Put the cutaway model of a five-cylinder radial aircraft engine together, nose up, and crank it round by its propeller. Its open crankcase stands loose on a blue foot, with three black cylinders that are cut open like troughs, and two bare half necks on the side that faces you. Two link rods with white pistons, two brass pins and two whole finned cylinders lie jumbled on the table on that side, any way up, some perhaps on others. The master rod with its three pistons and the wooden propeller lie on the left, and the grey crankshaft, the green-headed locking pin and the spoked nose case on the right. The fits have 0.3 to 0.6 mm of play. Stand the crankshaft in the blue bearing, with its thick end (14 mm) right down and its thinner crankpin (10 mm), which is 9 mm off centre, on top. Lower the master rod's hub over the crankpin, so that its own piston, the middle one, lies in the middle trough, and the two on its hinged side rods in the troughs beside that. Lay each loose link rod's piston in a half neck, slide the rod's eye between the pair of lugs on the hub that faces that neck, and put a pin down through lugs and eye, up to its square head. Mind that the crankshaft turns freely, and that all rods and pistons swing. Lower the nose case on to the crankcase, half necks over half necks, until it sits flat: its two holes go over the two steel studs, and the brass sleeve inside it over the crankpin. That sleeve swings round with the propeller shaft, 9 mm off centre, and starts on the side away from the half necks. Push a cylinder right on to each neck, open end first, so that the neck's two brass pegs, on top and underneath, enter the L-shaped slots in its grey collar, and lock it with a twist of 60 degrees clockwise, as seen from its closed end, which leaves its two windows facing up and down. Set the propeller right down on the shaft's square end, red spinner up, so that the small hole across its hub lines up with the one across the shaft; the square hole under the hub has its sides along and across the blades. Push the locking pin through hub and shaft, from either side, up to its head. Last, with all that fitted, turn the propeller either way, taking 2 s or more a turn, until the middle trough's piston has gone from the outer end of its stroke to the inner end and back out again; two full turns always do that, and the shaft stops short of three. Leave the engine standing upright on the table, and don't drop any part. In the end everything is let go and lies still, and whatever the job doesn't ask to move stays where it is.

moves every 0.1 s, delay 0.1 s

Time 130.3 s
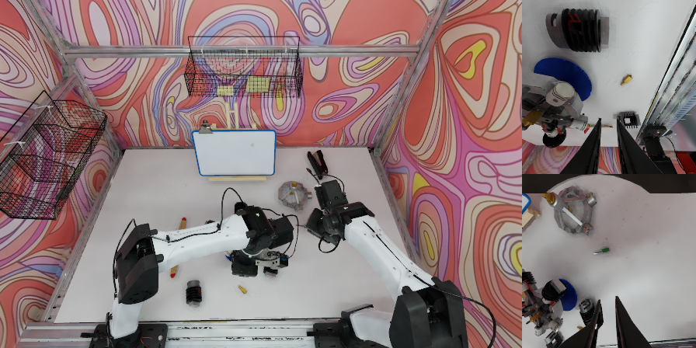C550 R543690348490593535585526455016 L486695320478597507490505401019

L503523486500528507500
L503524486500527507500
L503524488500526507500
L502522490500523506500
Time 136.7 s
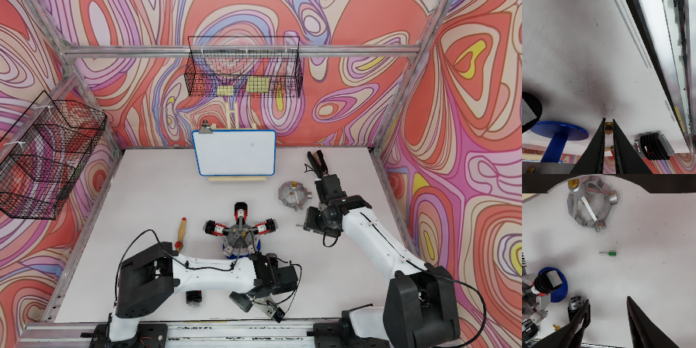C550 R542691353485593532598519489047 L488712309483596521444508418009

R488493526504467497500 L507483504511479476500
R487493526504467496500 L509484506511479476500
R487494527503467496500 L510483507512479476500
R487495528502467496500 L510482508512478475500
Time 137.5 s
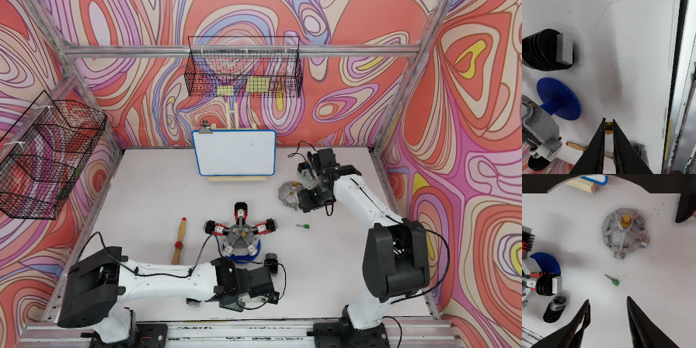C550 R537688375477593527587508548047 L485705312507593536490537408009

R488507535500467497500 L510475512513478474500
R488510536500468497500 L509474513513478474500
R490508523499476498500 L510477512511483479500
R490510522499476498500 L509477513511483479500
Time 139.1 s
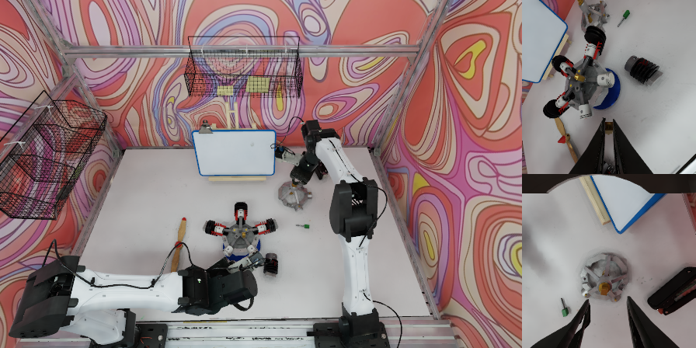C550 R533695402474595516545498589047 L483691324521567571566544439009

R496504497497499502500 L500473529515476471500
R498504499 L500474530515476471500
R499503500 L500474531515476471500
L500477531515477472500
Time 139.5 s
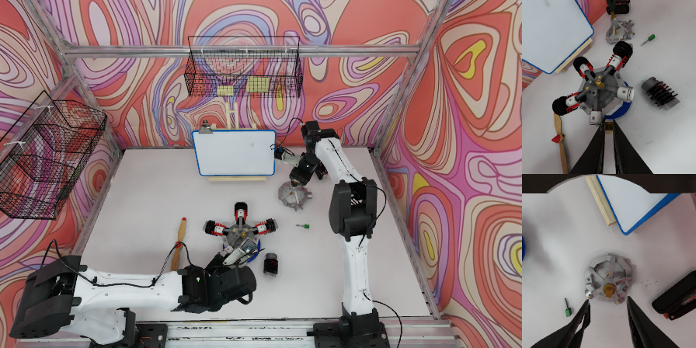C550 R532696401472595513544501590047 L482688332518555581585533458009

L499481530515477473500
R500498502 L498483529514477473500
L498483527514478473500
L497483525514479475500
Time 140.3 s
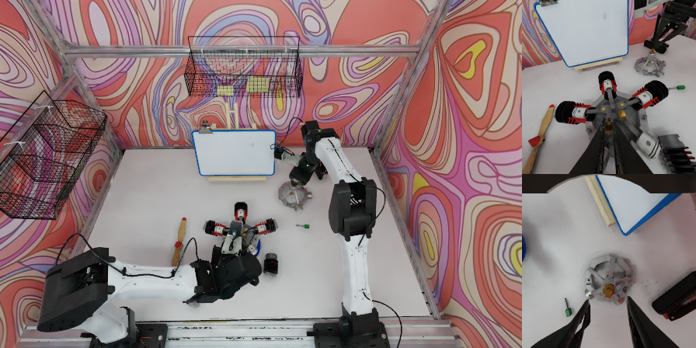C550 R532695402472595514544500590047 L481687344505539592599509491009

L499485512509489486500
L498488510508490487500
L500487509509491487500
L501487508508492488500
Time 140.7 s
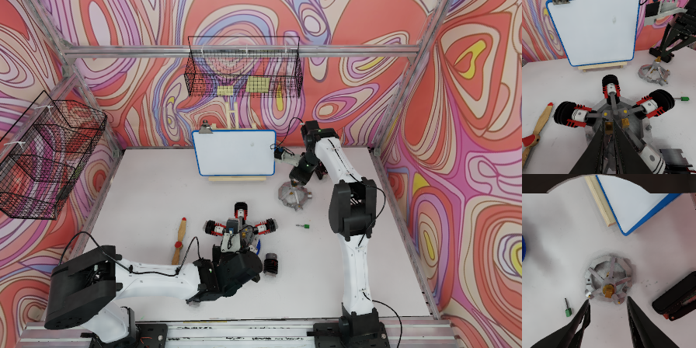C550 R532695402472595514544500590047 L480688346502537593600503497009

L501489507508494490500
L500490505507495492500
L500491504506495492500
L499491503506496494500
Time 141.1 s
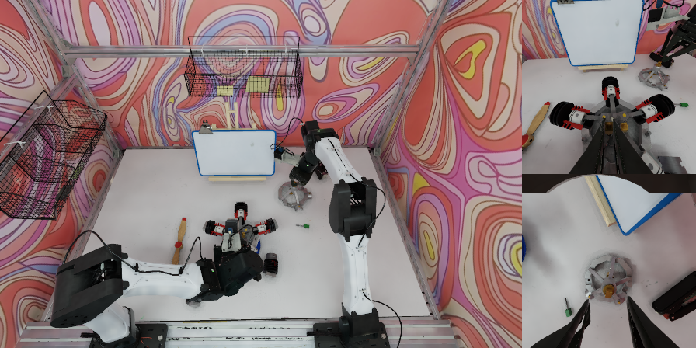C550 R532696401472595513544501590047 L481688346501535594600500498009

L498491503506496494500
L498490503506496494500
L497491503505496495500
L497491502505496496500
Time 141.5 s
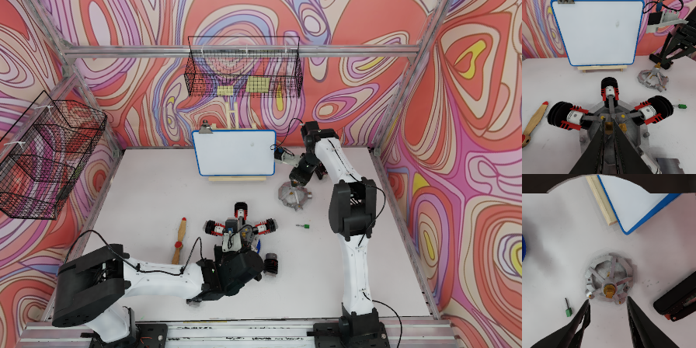C550 R532696401472595513544501590047 L481688347502535594600499499009

L497491502505496496500
L497492502504497496500
L498495501503498497500
L499497500
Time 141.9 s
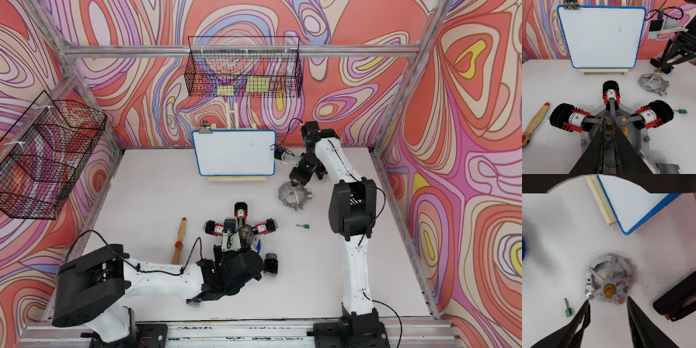C550 R532696402472595513544501590047 L480687347500531595600497501009

L500497500
L501498500
hold
hold
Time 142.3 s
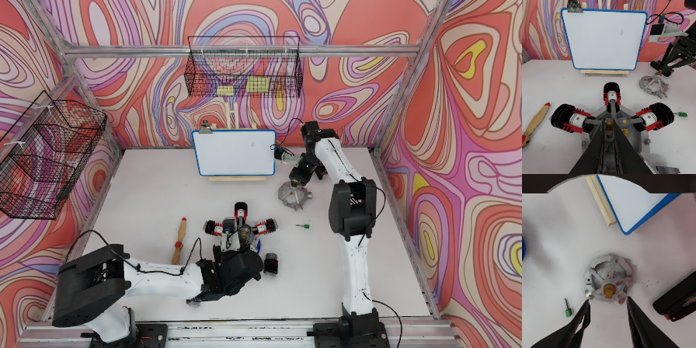C550 R532696402472595513545501590047 L480686347499530595600495502009

hold
L501499498499499500500
L502499497499498501500
L502500498
L502499500
L502501500
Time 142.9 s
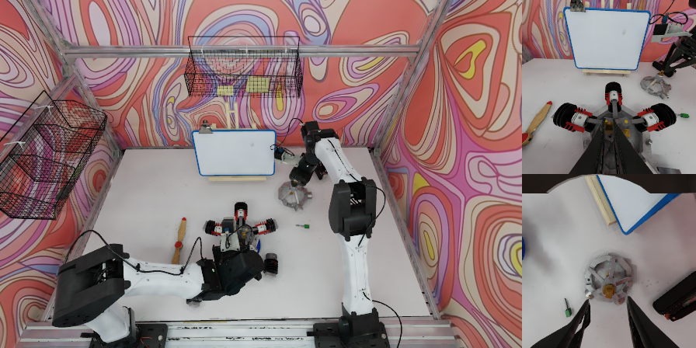C550 R532696402472595513545500590047 L479686347497531595600495505009

L503501499
L503501499
L503501500
L504501500
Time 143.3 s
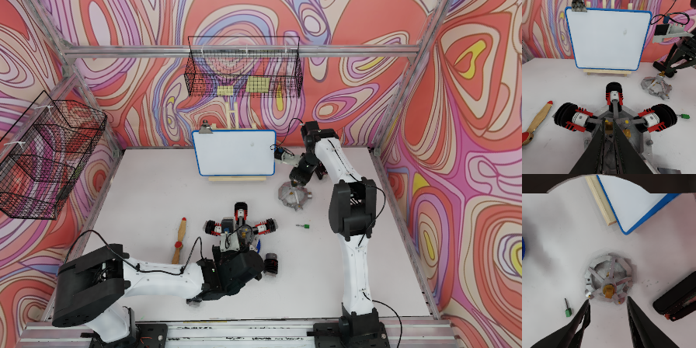C550 R532696402472595513545500590047 L479686347497531595600495505009

L504500500
L503499499
hold
hold
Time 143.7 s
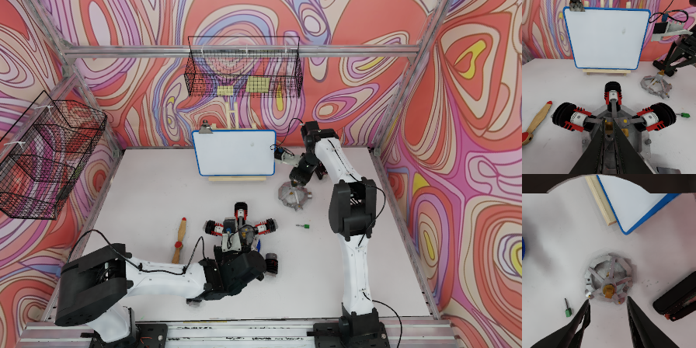C550 R532696402472595513545500590047 L480686347497531595600496505009

hold
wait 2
L501501500
L501502499500500499500
L501504499
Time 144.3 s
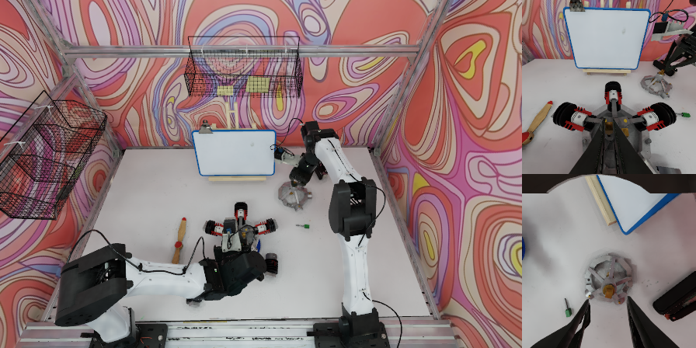C550 R532696402472595513545500590047 L480687347497531595600496505009

L501504499
L501505500
L500504500
L500504500
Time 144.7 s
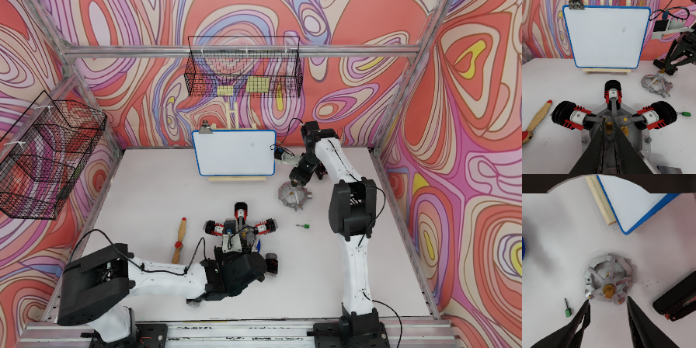C550 R532696402472595513545500590047 L480688347496531595600497505009

L500504500
L500506500
L499507500
L499507499
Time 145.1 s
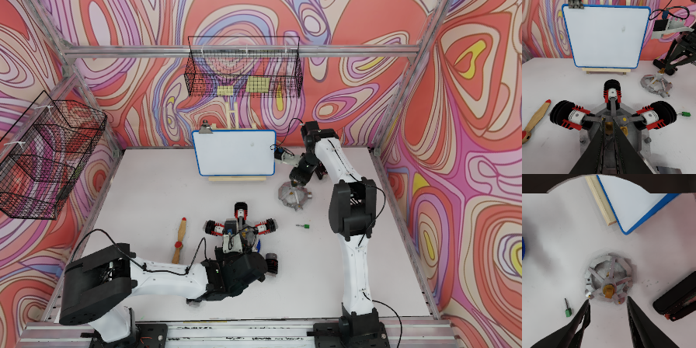C550 R532696402472595513545500590047 L481688347497531595600496505009

L498507499
L497507499
L497508498
L496507498
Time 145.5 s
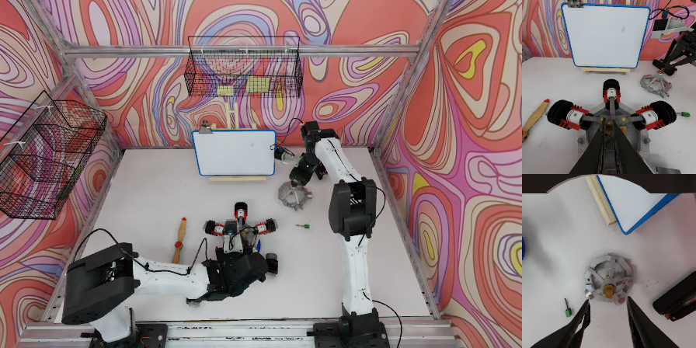C550 R532696402472595513545500590047 L481688347497531595600495505009

L496508498
L495507498
L495507498
L496507498
L496507498
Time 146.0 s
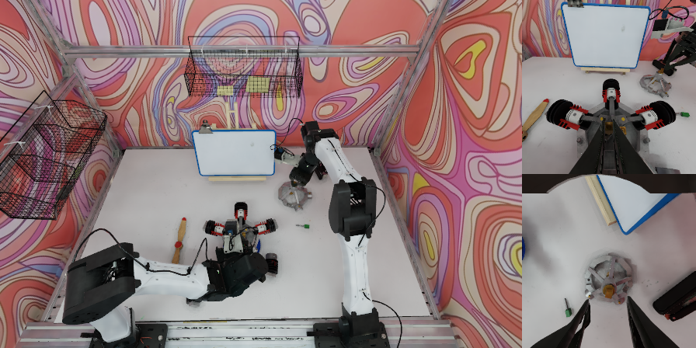C550 R532696402472595513545500590047 L481689347497531595600495505009

L496506498
L497506498
L497506499
L498506499
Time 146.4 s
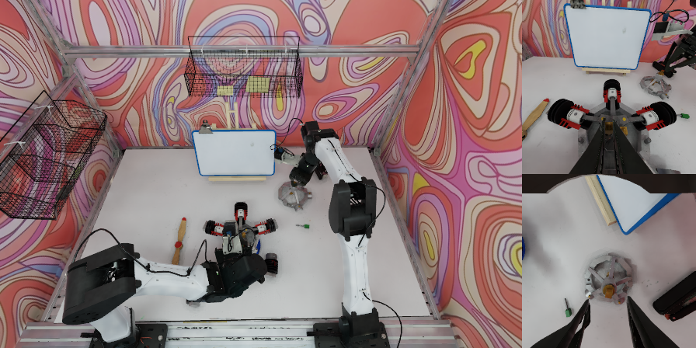C550 R532696402472595513545500590047 L481689347497529596600493506009

L498506499
L498506499498501502500
L498506499498501502500
L499505499498501502500
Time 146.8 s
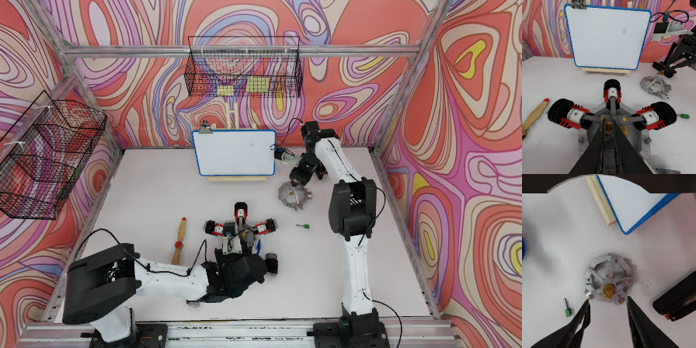C550 R532696402472595513545500590047 L481689347497529596600493506009

L499505499498501502500
L500505499
L500505499
L500504499
L499504499
L500504499
L500504499
L500504499
L500504499
L500504499
L500504499
L500501499
L500498499499501500500
L500496499
L500494499500501498500
L500494500
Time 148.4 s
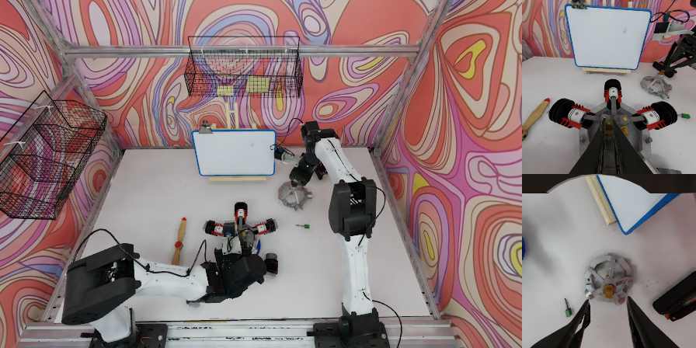C550 R532696402472595513545500590047 L480690346497531595600496505009

L502489501502500496500
L502486502503499495500
L502484502504498495500
L503484502504498495500
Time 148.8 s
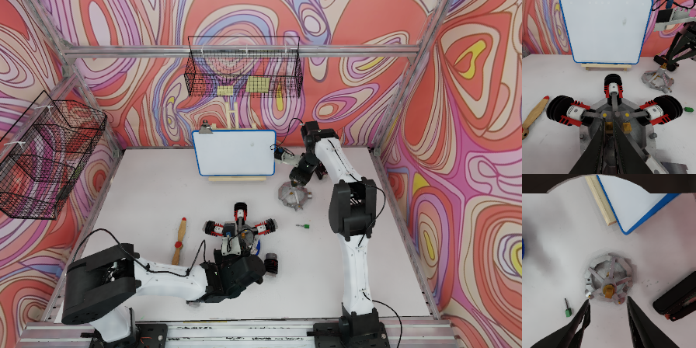C550 R532696402472595513545500590047 L480692346498533594600496504009

L502484502504498495500
L502484502504498495500
L502484502504498495500
L502485502504498496500
L502487502504498496500
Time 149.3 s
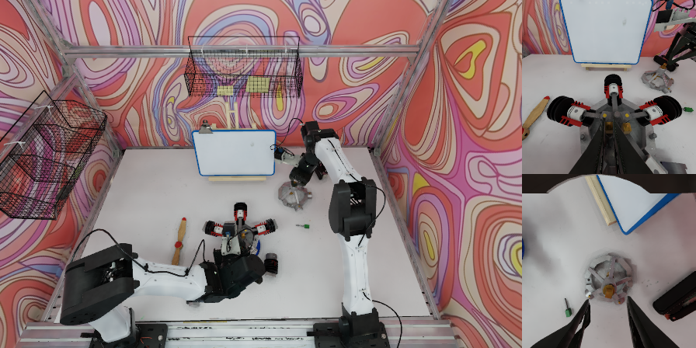C550 R532696402472595513545500590047 L480690346498533594600495504009

L503489502504498497500
L503492502503499497500
L503493502502499497500
L503496502
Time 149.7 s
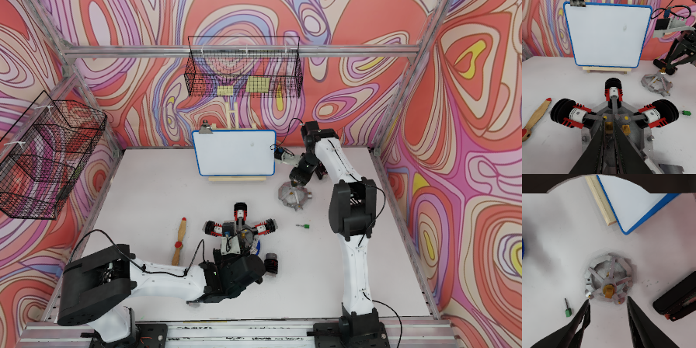C550 R532696402472595513545500590047 L479689346497531595600495505009

L503496502
L503498501
L502499501
hold
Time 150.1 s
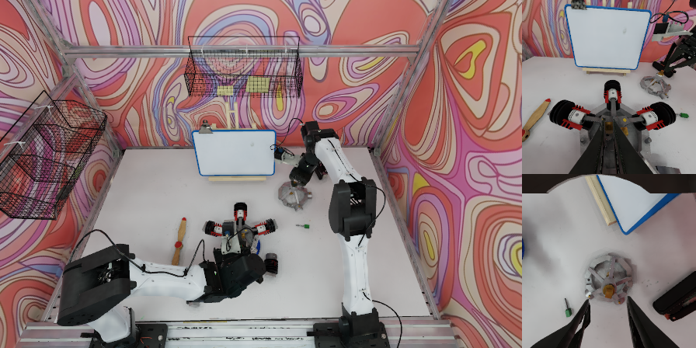C550 R532696402472595513545500590047 L480688346497530595600493505009

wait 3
L500502500
L499502499
L499502499
L498502499
L498503499
L497503498
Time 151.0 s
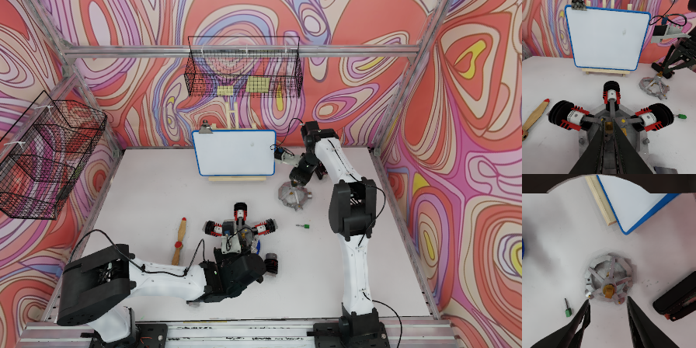C550 R532696402472595513545500590047 L480687346498530595600492505009

L497504498
L497504498
L497505499
L497505499
L497505499
L497505498
L498504498
L499503499
hold
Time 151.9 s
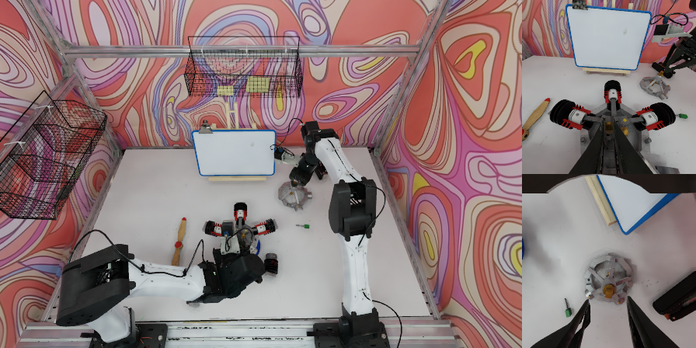C550 R532696402472595513545500590047 L480688346497530595600492505009

hold
L500502499499501501500
L500502499
L500503499
L500503500500500502500
L500503500
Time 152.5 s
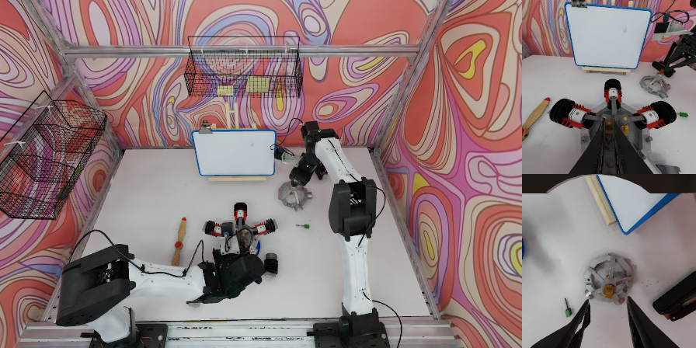C550 R532696402472595513545500590047 L479689346498531595600492505009

L500504500
L500505500500500503500
L500506500499500503500
L500507500499500503500
L500508500499500504500
L500508500499500504500
L500508500499500504500
L500508500499500504500
L500507500499500504500
L500506500499500503500
L500503500
hold
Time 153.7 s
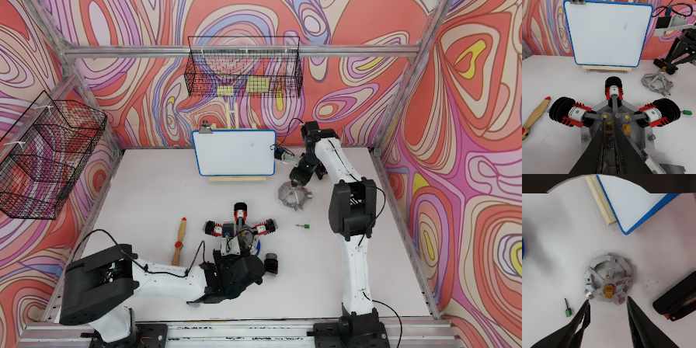C550 R532696402472595513545500590047 L479690346497531595600495505009

hold
hold
hold
hold
hold
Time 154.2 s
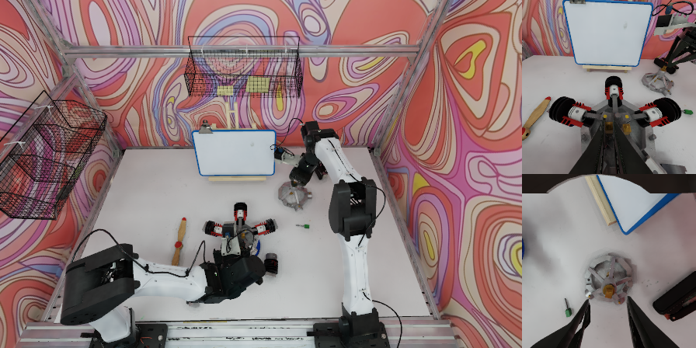C550 R532696402472595513545500590047 L479690346497531595600495505009

L500501500
L500503500
L500504501
L499504502499500501500
L499504501
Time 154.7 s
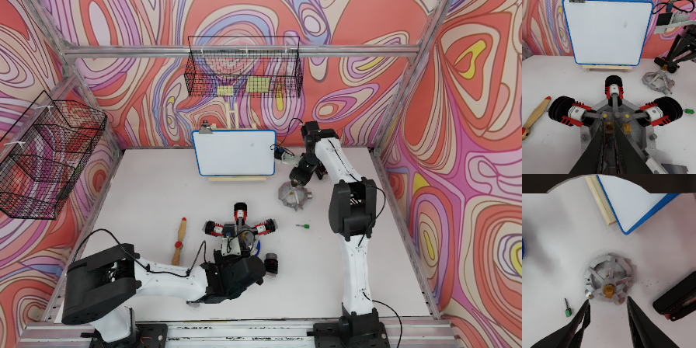C550 R532696402472595513545500590047 L479691346497532595600496505009

L500504501498500501500
L501505500
L501506501
L501506500
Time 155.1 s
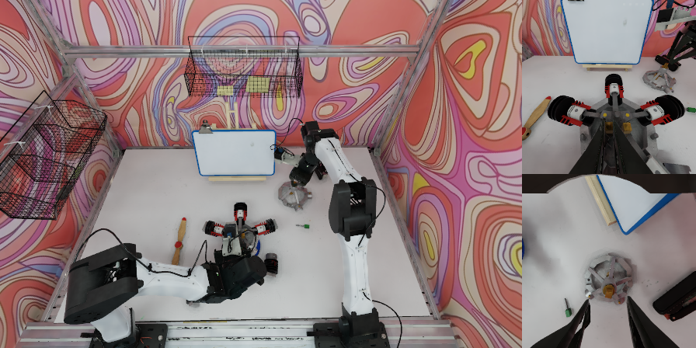C550 R532696402472595513545500590047 L480692346496532595600498505009

L501506500
L501504500
L501504500
L501504500
L501504500
L501504500
L501504500
L500504500
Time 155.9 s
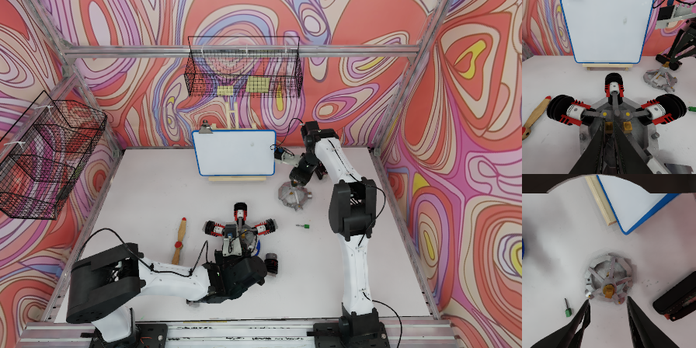C550 R532696402472595513545500590047 L480692346496532595600498505009

L500504500
L500504500
L500504499
L500503499
L500503499
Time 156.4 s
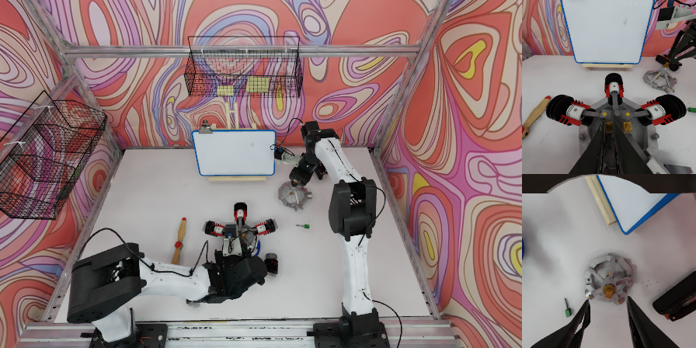C550 R532696402472595513545500590047 L480692346496532595600497505009

L500503499
L500503499
L500503499
L500503500
L500503499
L500503499
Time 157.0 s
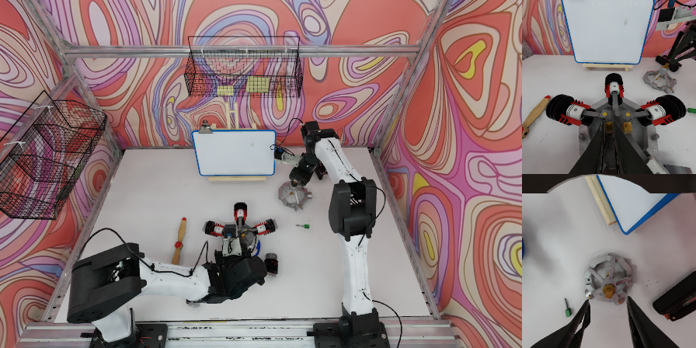C550 R532696402472595513545500590047 L480692346496532595600497505009

L500503499
R499510500 L500502500498501501514
R497520499500499500500 L500502500499500501506
R497524500 L499498500
